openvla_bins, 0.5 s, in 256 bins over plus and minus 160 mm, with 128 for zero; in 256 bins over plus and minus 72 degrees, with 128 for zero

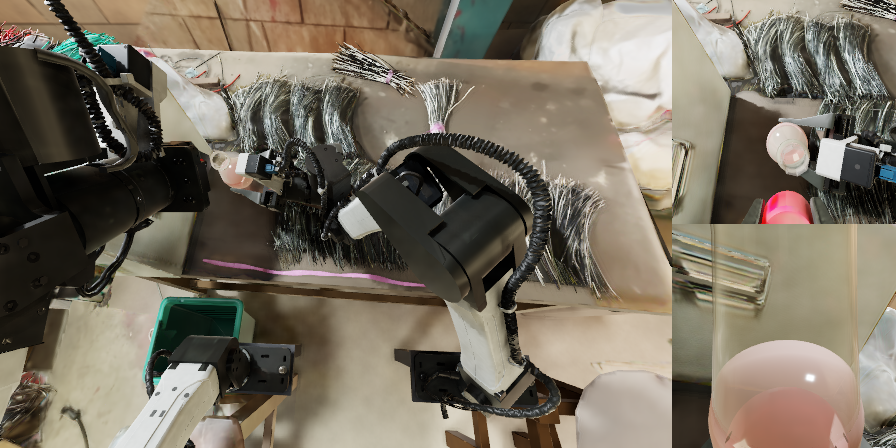R -180 -90 517, -98 -18 10, 19 -98 7, 51. L -182 -78 346, 3 -42 91, 100 0 -3, 26. Camera 552, -3 -38 -93

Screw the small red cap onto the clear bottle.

128 128 129 128 128 128 97 134 117 136 130 125 129 39
